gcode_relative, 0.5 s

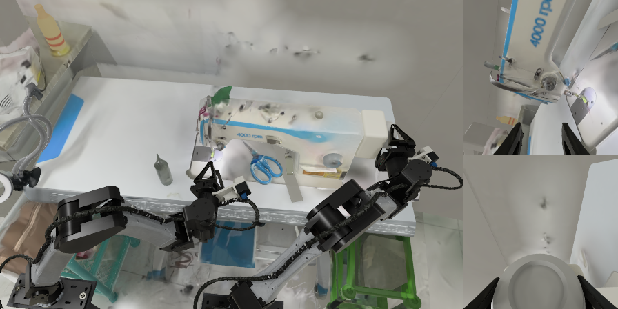R 484 -628 137, 100 8 2, 1 2 -100, 75. L 338 -137 108, 100 0 -1, -1 -36 -93, 42. Camera -164 -241 931, 56 6 -83, 10 -99 0

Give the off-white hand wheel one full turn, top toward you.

T1 G91 G1 X-0.2 Y-2.4 Z-0.9 A-1.4 B-0.4 C-1.2 S93.1
T2 G91 G1 X0.0 Y0.0 Z0.0 A0.0 B0.0 C0.0 S42.0
